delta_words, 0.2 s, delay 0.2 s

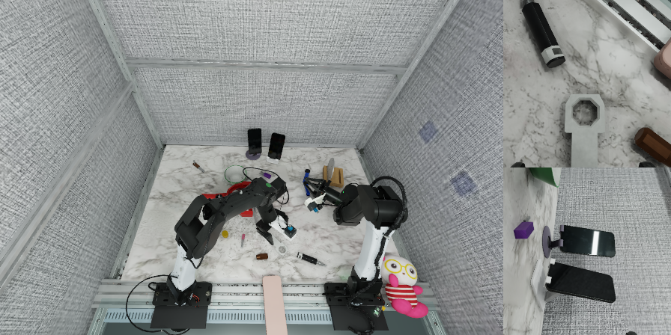R 267 769 523, -81 -2 58, 1 -100 -2, 26. L 118 782 283, 39 82 -42, -73 0 -68, 67. Camera 882, 2 79 62, 100 -2 0

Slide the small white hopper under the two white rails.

R tipaway 0 open 1 L right 5 down 17 near 7 tipaway 0 open 1
